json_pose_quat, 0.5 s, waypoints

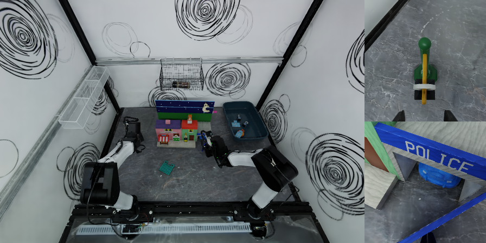R 364 -112 50, 70 26 -66, 36 -93 2, 0. L 385 355 125, 62 36 -70, 49 -87 0, 36. Camera -128 55 890, 64 0 -77, -1 -100 0
{"right": {"position": [0.364, -0.112, 0.050], "rotation": [0.065, -0.896, -0.172, -0.405], "gripper": 0.000}, "left": {"position": [0.385, 0.355, 0.125], "rotation": [0.101, -0.891, -0.234, -0.375], "gripper": 0.036}}

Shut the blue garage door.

{"right": {"position": [0.398, -0.086, 0.057], "rotation": [0.065, -0.846, -0.102, -0.520]}, "left": {"position": [0.385, 0.355, 0.124], "gripper": 0.037}}
